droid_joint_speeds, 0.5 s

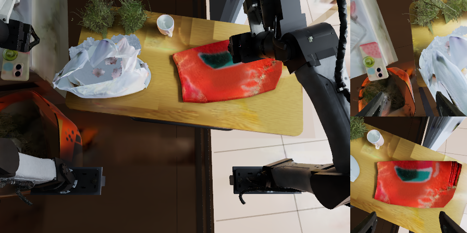R joints 18 84 87 -63 0 4, 337 -200 252, 47 15 -87, 26 -97 -2, 83. L joints 14 92 99 -76 10 24, 349 366 255, 37 -10 -92, -22 -98 1, 70. Camera -2 0 871, 23 -3 -97, 0 -100 3

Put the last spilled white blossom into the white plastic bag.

[-0.07, -0.03, 0.00, -0.03, 0.00, 0.00, 0.10, 0.00, 0.00, 0.00, 0.00, 0.00, 0.00, 0.25]
